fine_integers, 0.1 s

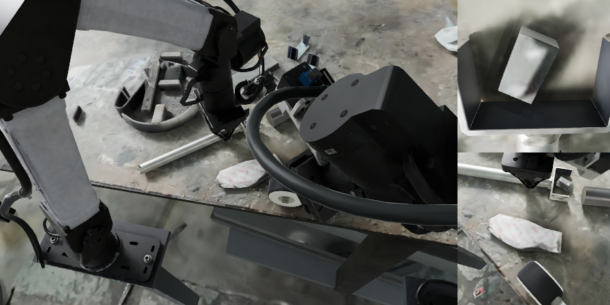R 128 -8 187, 48 49 -73, 73 -69 1, 48. L 270 148 17, -3 1 -100, -80 -61 2, 20. Camera -81 1 548, 49 20 -85, 21 -97 -11
12757,-823,18712,-24598,-10682,-9886,4842,27024,14770,1727,28124,-13926,-467,1984

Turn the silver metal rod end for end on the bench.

12755,-831,18705,-24613,-10694,-9875,4866,27375,14605,5720,28112,-13946,-307,0
